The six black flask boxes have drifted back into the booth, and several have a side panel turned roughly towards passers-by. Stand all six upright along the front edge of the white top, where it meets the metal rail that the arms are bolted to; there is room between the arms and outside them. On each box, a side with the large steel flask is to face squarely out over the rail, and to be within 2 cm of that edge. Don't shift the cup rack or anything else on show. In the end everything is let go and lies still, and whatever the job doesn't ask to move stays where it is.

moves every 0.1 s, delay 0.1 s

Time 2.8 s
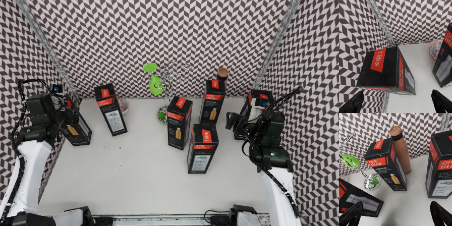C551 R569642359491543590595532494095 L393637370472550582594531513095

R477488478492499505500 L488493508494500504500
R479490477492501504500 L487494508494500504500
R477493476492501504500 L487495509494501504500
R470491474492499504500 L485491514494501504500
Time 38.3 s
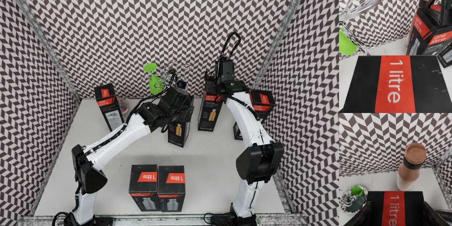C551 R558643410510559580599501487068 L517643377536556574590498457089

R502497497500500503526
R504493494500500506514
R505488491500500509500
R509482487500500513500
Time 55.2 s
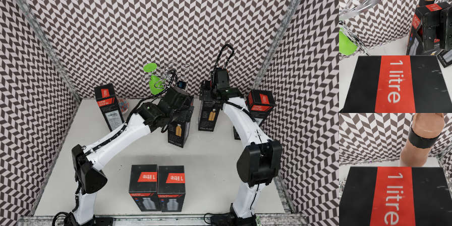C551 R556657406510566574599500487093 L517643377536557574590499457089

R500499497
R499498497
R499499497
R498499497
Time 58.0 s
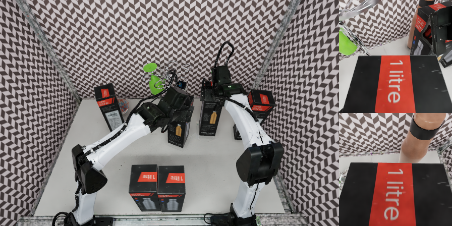C551 R555655401508573568599499489089 L517643377536557574590499457089

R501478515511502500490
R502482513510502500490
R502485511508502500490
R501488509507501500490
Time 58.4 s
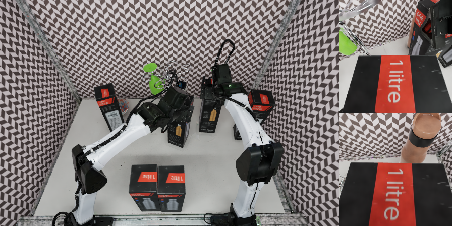C551 R555652404508570571599499489089 L517643377536557574590499457089

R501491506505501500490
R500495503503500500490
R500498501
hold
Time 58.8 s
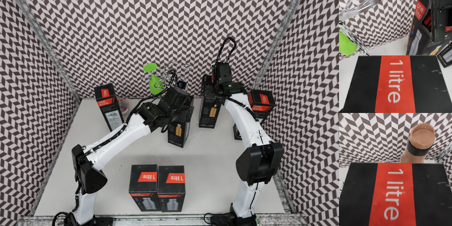C551 R556649406509566575599500488089 L517643377536557574590499457089

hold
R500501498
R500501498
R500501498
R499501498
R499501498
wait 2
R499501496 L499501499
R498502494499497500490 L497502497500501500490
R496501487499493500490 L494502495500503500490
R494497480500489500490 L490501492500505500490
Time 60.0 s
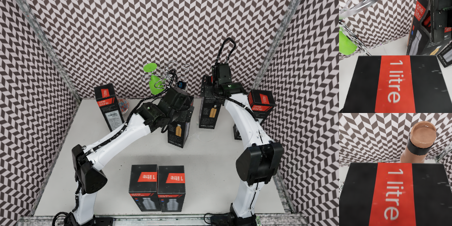C551 R556651406509567574599499489089 L517645377536557574590499457089

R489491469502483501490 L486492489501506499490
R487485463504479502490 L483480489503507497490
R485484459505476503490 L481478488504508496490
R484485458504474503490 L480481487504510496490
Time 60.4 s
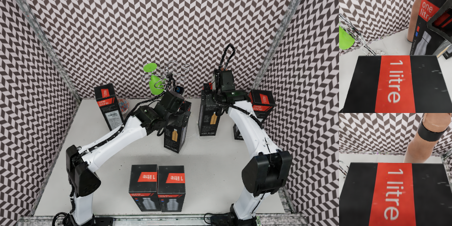C551 R553652395499569573600499503089 L513648374538561570588500453089

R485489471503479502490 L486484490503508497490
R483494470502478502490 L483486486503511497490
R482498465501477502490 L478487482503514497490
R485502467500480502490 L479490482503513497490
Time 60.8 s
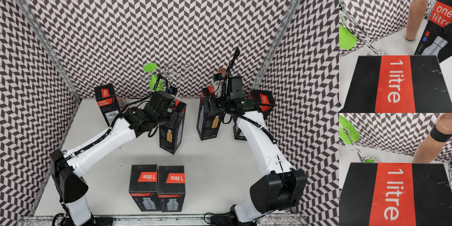C551 R551649385485566573598498522089 L507647371543560568585499447089

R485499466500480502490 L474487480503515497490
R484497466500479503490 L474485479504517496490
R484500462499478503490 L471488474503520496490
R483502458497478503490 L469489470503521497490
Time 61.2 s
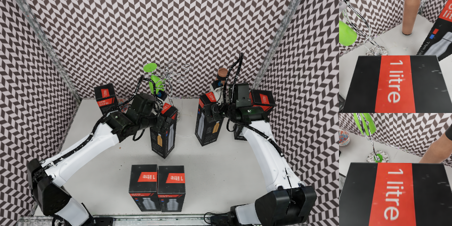C551 R549648376473565571593497537089 L496647365551560562578498438089

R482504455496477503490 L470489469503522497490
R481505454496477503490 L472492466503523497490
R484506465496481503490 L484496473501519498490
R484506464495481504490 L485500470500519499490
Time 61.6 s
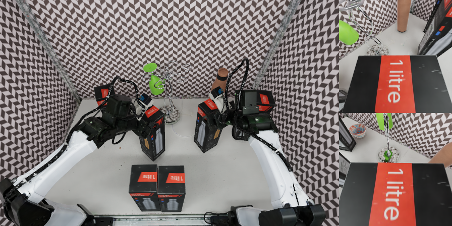C551 R546647365462564566585496552089 L483643358559557556569499428089

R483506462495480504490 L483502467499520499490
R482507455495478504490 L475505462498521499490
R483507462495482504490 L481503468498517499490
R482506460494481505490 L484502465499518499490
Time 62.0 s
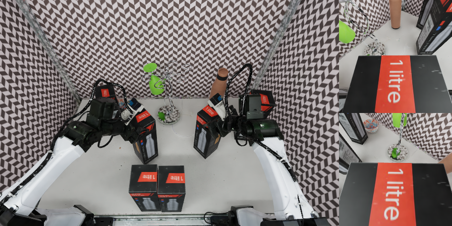C551 R544647356454565561577494564089 L475643352565557550561500421089

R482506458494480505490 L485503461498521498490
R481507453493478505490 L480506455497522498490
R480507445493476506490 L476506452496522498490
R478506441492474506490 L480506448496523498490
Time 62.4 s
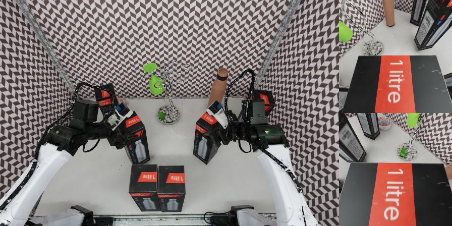C551 R542647347447565555567492574089 L466642346569557544552502415089

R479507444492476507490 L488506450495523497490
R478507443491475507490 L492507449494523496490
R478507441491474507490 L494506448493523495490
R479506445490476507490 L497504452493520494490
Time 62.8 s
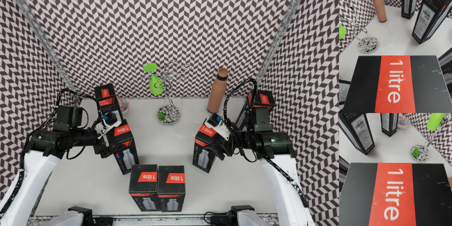C551 R540647334439566545552490585089 L458643336572560535541504409089

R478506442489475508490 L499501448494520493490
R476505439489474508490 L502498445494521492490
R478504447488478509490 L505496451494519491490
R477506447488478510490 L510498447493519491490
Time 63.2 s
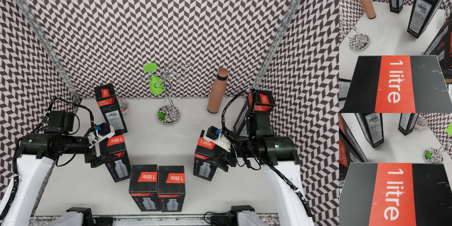C551 R538648323434568533535488593089 L453645327574562526530505405089

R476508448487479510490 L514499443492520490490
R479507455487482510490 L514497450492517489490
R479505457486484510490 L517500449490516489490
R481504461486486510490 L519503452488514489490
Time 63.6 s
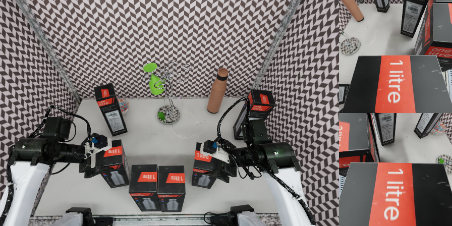C551 R534650313431568523520488597089 L453645317575563519517508402089

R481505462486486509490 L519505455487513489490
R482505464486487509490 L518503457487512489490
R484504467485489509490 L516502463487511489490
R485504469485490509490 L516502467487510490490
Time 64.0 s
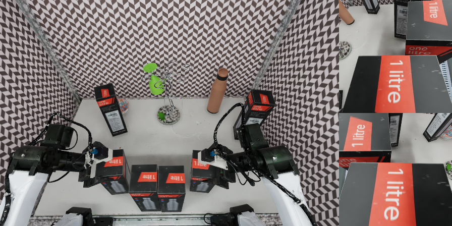C551 R532652308429568516511488599089 L455647309576563512509508401089

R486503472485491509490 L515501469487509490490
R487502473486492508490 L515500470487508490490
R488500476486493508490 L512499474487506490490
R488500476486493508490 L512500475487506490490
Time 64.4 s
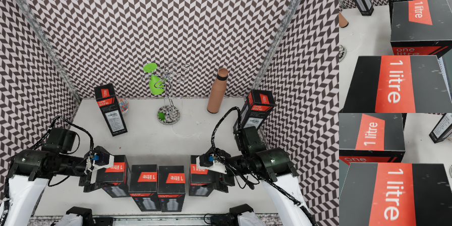C551 R530654305428569512506489599089 L457648305577563509504509400089

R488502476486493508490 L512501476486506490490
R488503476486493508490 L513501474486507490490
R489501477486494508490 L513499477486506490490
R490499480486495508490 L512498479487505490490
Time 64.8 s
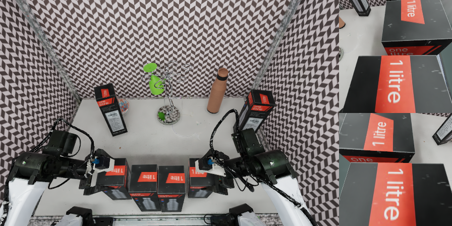C551 R530655303428569510503489599089 L457649303577563507502508400089

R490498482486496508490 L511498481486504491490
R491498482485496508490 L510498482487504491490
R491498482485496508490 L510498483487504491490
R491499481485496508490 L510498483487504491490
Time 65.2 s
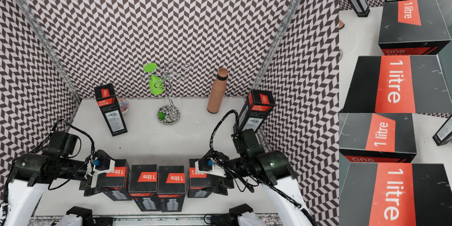C551 R529655303428568510502488599089 L458649302578563506501508400089

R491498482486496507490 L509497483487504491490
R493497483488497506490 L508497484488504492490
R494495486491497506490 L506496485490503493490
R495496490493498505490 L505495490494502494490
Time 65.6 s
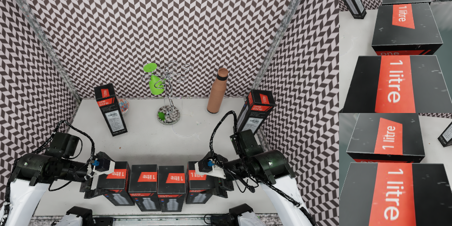C551 R528655299426567504500495600089 L459650300580560501500502400089

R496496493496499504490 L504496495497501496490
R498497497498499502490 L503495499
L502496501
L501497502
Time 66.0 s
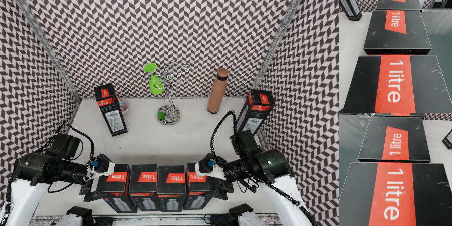C551 R527654297423564499499500600089 L460649297582557497498497400089

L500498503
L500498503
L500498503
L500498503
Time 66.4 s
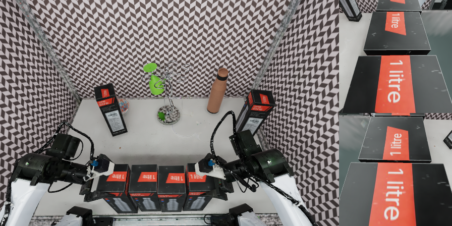C551 R527654297423564499499501600089 L460649297582556497498497400089

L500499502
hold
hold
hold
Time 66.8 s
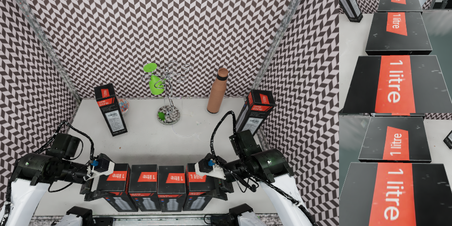C551 R527654297423564499499501600089 L460649298583556497498498400089

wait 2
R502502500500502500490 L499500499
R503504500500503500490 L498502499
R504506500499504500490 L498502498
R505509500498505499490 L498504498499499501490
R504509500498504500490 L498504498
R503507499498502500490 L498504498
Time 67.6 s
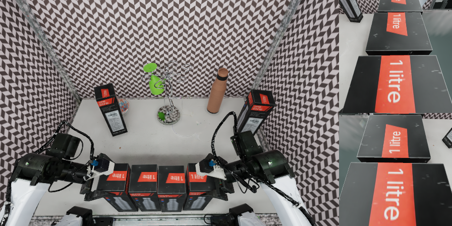C551 R528654297423564500501500600089 L460649298583556497498498400089

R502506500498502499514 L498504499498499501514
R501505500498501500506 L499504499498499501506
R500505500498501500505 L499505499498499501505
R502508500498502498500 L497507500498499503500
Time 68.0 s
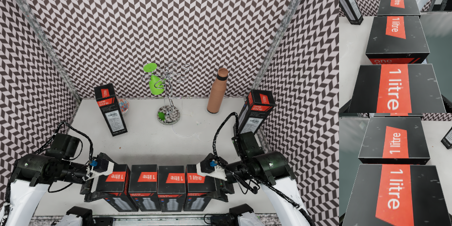C551 R527654297421562501501500600093 L461647297584554498498499400093

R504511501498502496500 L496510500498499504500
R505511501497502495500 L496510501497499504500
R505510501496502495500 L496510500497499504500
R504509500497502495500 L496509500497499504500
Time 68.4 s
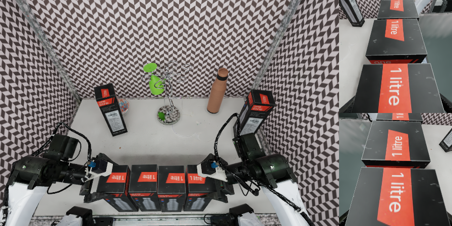C551 R527653297420561502501498600093 L461647297585553498498500400093

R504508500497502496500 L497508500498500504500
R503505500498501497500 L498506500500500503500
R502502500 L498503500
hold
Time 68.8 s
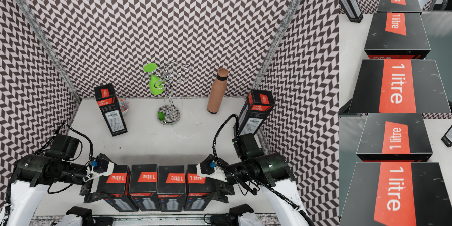C551 R528656297423563501502501600093 L460649297583556498499497400093

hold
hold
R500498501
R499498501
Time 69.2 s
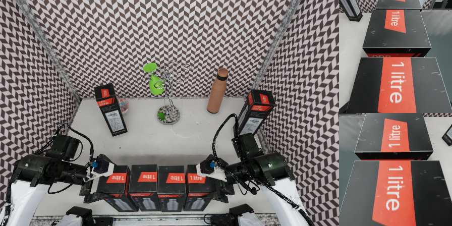C551 R528656297423564501503501600093 L460650297583556497499497400093

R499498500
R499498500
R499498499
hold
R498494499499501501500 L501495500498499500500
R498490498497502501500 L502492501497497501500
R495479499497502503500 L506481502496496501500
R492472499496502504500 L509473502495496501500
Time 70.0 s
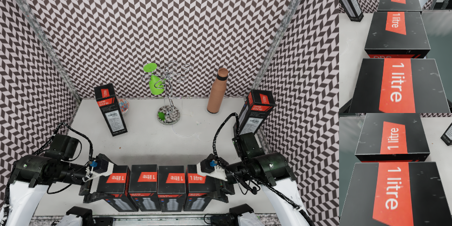C551 R528654297423564502504502600093 L460648297582557498500497400093

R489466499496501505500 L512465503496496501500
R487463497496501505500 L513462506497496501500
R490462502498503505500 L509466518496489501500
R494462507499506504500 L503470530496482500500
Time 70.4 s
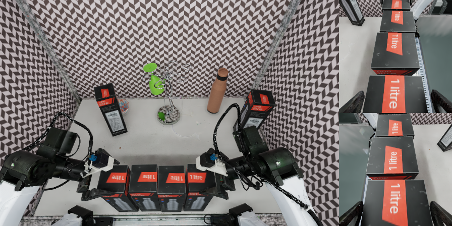C551 R526644297421561503504501600093 L463636297582557499501497400094

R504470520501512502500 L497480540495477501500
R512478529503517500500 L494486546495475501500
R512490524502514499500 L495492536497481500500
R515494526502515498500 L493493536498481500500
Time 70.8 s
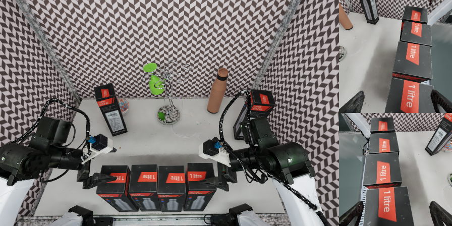C551 R526634303420559513515498599093 L462630306581558512520492402094

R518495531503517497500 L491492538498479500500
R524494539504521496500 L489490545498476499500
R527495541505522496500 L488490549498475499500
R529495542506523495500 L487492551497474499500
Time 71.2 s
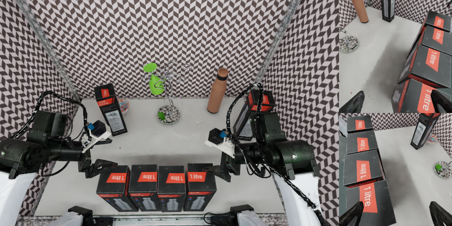C551 R532632312426561528533496594093 L459629315577559525538488408094

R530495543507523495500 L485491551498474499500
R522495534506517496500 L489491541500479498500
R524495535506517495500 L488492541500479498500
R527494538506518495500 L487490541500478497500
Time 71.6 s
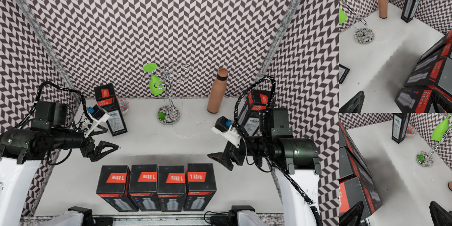C551 R540632322436563544550491586093 L455629328570561537558483420094

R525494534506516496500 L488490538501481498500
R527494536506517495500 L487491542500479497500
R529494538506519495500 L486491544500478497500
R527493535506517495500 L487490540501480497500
